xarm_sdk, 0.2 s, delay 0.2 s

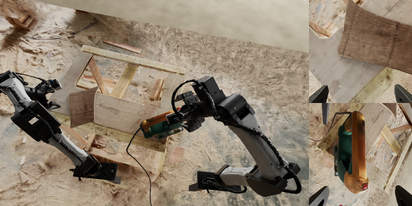R 206 -66 1012, 22 54 -81, 79 39 47, 94. L 302 548 854, 32 -36 -88, -82 -57 -7, 94. Camera -102 14 1655, 47 3 -88, 9 -100 1
right.set_servo_cartesian([206.0, -66.5, 1012.1, 149.7, -20.2, 127.6])
right.set_gripper_position(850)
left.set_servo_cartesian([301.7, 548.5, 854.2, -175.6, -28.5, -56.9])
left.set_gripper_position(847)

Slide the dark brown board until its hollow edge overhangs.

right.set_servo_cartesian([209.1, -57.7, 998.6, 152.8, -20.5, 126.5])
left.set_servo_cartesian([301.2, 547.5, 840.6, -176.0, -24.4, -59.3])
left.set_gripper_position(850)
